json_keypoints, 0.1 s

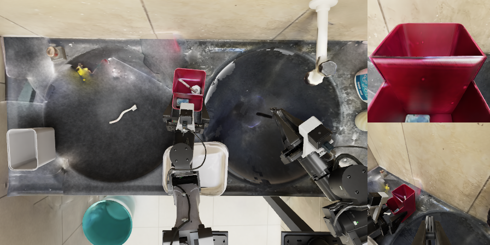R 418 15 279, 78 55 -29, 57 -82 -4, 12. L 457 214 83, 95 -9 -29, -9 -100 2, 79. Camera 436 214 873, -6 1 -100, 0 -100 -1
{"right": {"points": [324.2, -51.6, 314.5, 408.9, 27.7, 279.8, 426.8, 1.7, 278.7]}, "left": {"points": [342.3, 224.2, 117.8, 452.3, 164.1, 83.8, 460.9, 263.1, 82.2]}}

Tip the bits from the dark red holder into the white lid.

{"right": {"points": [324.2, -51.6, 314.5, 410.2, 25.7, 279.8, 425.4, 3.7, 278.9]}, "left": {"points": [342.3, 224.0, 135.4, 453.8, 166.9, 106.7, 462.7, 258.8, 106.7]}}
